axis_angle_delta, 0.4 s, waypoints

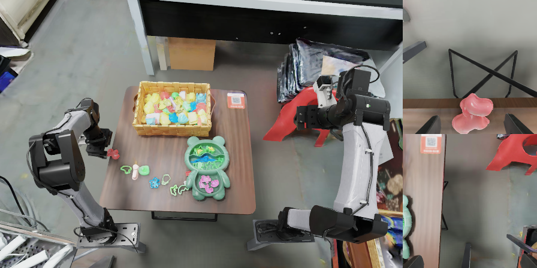R 280 -355 314, 48 0 -88, -2 -100 -1, 92. L 323 369 35, -1 0 -100, 100 -7 -1, 61. Camera -120 9 933, 49 -3 -87, -3 -100 2

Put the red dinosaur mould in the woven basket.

right position: 0.0 0.0 0.0; gripper: 9.2
left position: 0.5 -0.1 -2.6; rotation: -0.83 -0.42 -0.37 0.5; gripper: 6.2
